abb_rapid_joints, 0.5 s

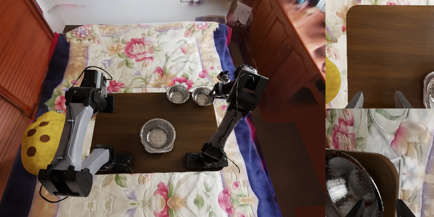R joints -28 118 81 -59 -30 -27, 354 -319 38, 16 49 -86, -1 -87 -50, 41. L joints -4 55 61 -74 -1 -4, 199 223 203, 38 0 -93, 1 -100 0, 40. Camera -195 -5 890, 48 -2 -87, -3 -100 1
T_ROB_R: MoveAbsJ [-28.4,118.2,81.4,-58.8,-30.0,-27.1], vmax, fine, tool0;
T_ROB_R: g_MoveTo 41.5;
T_ROB_L: MoveAbsJ [-4.4,54.6,61.2,-73.8,-1.0,-4.0], vmax, fine, tool0;
T_ROB_L: g_MoveTo 40.2;

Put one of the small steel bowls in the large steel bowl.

T_ROB_R: MoveAbsJ [-28.3,116.5,82.9,-61.6,-29.7,-26.9], vmax, fine, tool0;
T_ROB_R: g_MoveTo 0.0;
T_ROB_L: g_MoveTo 41.6;
